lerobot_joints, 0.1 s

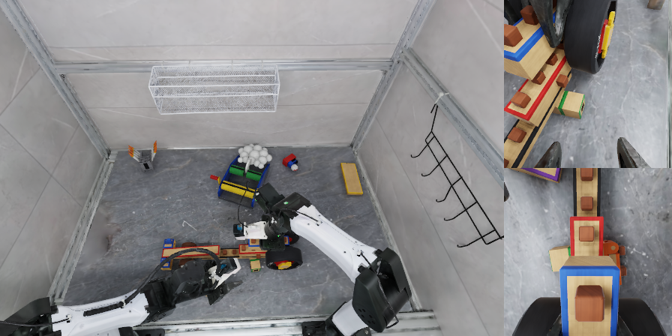R joints 35 91 74 -63 -11 -53, 242 -99 124, 2 25 -97, 100 -3 1, 31. L joints -61 70 22 16 6 5, 152 -6 101, 32 -80 -51, -93 -37 -1, 45. Camera -67 -30 912, 61 -4 -79, -5 -100 2
{"right_j1.pos": 34.6, "right_j2.pos": 91.2, "right_j3.pos": 73.5, "right_j4.pos": -62.9, "right_j5.pos": -11.2, "right_j6.pos": -53.3, "right_grip.pos": 34, "left_j1.pos": -61.1, "left_j2.pos": 69.6, "left_j3.pos": 22.4, "left_j4.pos": 16.1, "left_j5.pos": 6.1, "left_j6.pos": 4.6, "left_grip.pos": 49}

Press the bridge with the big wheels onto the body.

{"right_j1.pos": 34.7, "right_j2.pos": 91.6, "right_j3.pos": 71.9, "right_j4.pos": -61.5, "right_j5.pos": -11.2, "right_j6.pos": -53.4, "right_grip.pos": 0, "left_j1.pos": -61.1, "left_j2.pos": 69.6, "left_j3.pos": 22.4, "left_j4.pos": 16.1, "left_j5.pos": 6.1, "left_j6.pos": 4.6, "left_grip.pos": 51}
